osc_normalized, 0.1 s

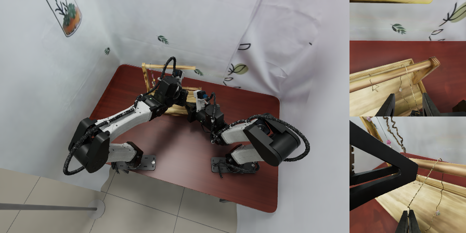R 260 -7 112, 72 66 -22, 58 -74 -33, 2. L 292 9 163, 68 -47 -57, -40 -88 24, 34. Camera -198 25 862, 46 2 -89, 3 -100 -1

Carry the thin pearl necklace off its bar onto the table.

[-0.002, 0.000, -0.001, 0.000, 0.000, 0.000, 1.00, 0.000, 0.000, 0.000, 0.000, 0.000, 0.000, 0.28]
